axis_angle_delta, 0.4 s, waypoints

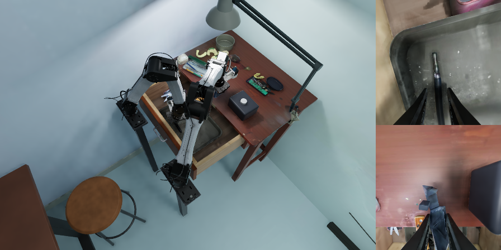R 457 35 57, 32 3 -95, -3 -100 -4, 31. L 202 131 -130, -2 33 -94, 97 -22 -9, 38. Camera -129 -483 1002, 29 41 -87, 81 -58 -1

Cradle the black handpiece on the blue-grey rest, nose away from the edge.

right position: 2.3 -0.3 -0.9; rotation: -0.66 -0.35 -0.67 1.5; gripper: 2.6
left position: 0.3 -0.1 -1.3; rotation: 0.01 -0.54 -0.84 0.8; gripper: 3.8
